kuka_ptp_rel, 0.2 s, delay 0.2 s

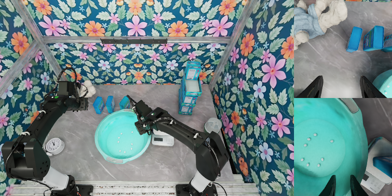R joints 44 95 78 -49 5 13, 294 -45 151, 34 21 -92, 50 -86 -1, 25. L joints 0 91 78 -42 0 -1, 414 306 196, 57 1 -82, 1 -100 0, 61. Camera -112 -61 905, 63 -1 -78, -1 -100 0

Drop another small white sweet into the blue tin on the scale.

R: PTP_REL {A1 1.56, A2 2.61, A3 0.66, A4 0.10, A5 -0.20, A6 0.83}
R: GRIP(25.7)
L: GRIP(59.9)
